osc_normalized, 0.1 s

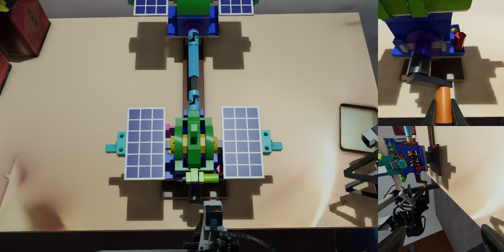R 225 -339 101, -1 93 -37, -7 -37 -93, 94. L 155 -41 73, 87 2 -50, 0 -100 -3, 18. Camera 12 -7 856, 41 0 -91, -1 -100 -1

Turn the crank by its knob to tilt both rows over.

[0.000, 0.000, 0.000, 0.000, 0.000, 0.000, -1.00, 0.000, 0.019, 0.051, 0.005, 0.004, 0.007, 1.00]
